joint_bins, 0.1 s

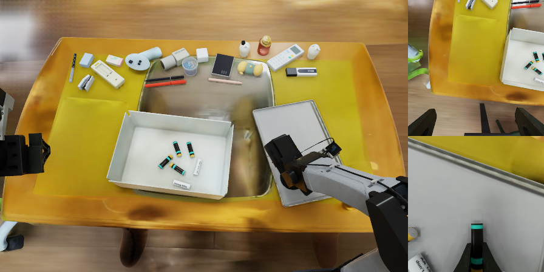R joints 23 98 45 -30 38 79, 296 -299 16, 32 -53 -78, -85 -52 0, 13. L joints 12 76 97 -84 5 11, 272 355 307, 47 1 -88, 0 -100 -1, 92. Camera 36 21 818, 44 -3 -90, -6 -100 0

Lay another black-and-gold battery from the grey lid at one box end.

130 118 126 131 125 117 0 128 128 128 128 128 128 255
